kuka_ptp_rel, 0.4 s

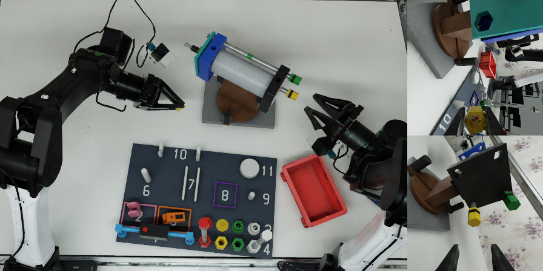R joints -20 112 28 76 -69 -69, 371 -274 119, 66 75 -3, 36 -28 89, 35. L joints -16 127 91 -44 68 0, 374 33 107, -19 -91 -36, -27 -31 91, 21. Camera -23 -23 990, 34 0 -94, 1 -100 1

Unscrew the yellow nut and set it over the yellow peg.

R: PTP_REL {A1 0.90, A2 -1.86, A3 -1.61, A4 -1.12, A5 2.99, A6 10.50}
R: GRIP(35.9)
L: PTP_REL {A1 -4.56, A2 -4.78, A3 -9.06, A4 4.22, A5 -0.90, A6 8.68}
L: GRIP(0.0)
